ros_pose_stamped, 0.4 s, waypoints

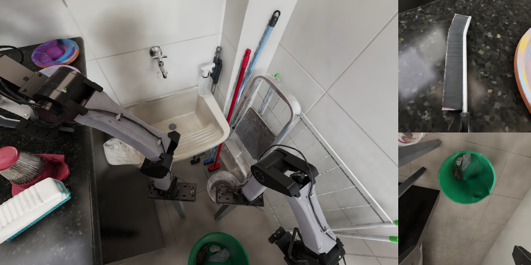R -202 -279 267, -8 11 -99, -79 -61 -1, 92. L 52 457 650, 13 72 -68, 99 -12 5, 6. Camera -182 39 1055, 51 1 -86, 6 -100 2
right_pose: {position: {x: -0.2019, y: -0.2792, z: 0.2666}, orientation: {x: -0.896, y: 0.439, z: 0.059, w: 0.033}}
right_gripper: {position: 0.0916}
left_pose: {position: {x: 0.0519, y: 0.4566, z: 0.6500}, orientation: {x: -0.679, y: -0.615, z: -0.316, w: 0.247}}
left_gripper: {position: 0.0061}

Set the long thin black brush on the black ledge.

right_gripper: {position: 0.0920}
left_pose: {position: {x: 0.0511, y: 0.4543, z: 0.6510}, orientation: {x: -0.678, y: -0.616, z: -0.314, w: 0.249}}
left_gripper: {position: 0.0028}
